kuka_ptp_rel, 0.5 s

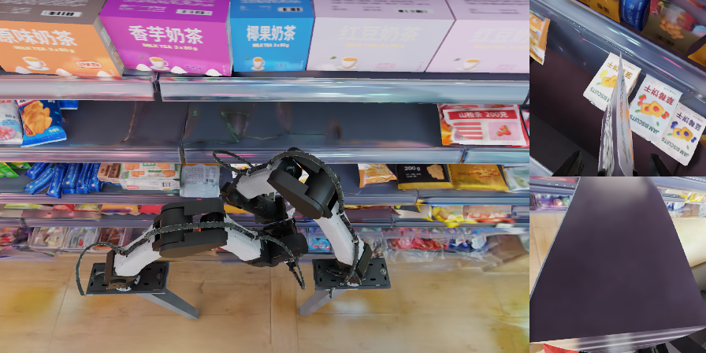R joints 57 125 69 -62 22 62, 191 -130 192, 8 -55 -83, -2 -83 55, 20. L joints -83 133 68 10 -45 96, 174 -139 181, 75 -31 -59, -3 86 -51, 52. Camera -181 -45 1111, 49 -3 -87, -2 -100 2

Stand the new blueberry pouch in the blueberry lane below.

R: PTP_REL {A1 0.08, A2 0.05, A3 -0.01, A4 0.16, A5 0.13, A6 0.10}
R: GRIP(8.8)
L: PTP_REL {A1 0.01, A2 0.22, A3 0.27, A4 -0.20, A5 -0.07, A6 -0.02}
L: GRIP(51.3)
